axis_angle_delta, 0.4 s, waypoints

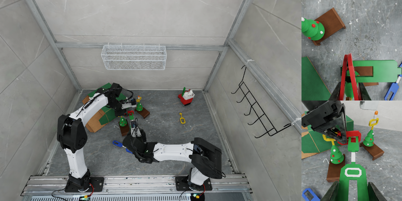R 256 36 157, 89 24 -38, 26 -96 0, 43. L 381 100 144, 10 -40 -91, -97 -23 0, 25. Camera -124 -42 876, 65 -2 -76, -1 -100 2

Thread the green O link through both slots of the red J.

right position: 0.3 0.1 -0.1; rotation: -0.49 0.01 0.87 0.9; gripper: 0.0
left position: 0.0 0.0 0.0; gripper: 1.3
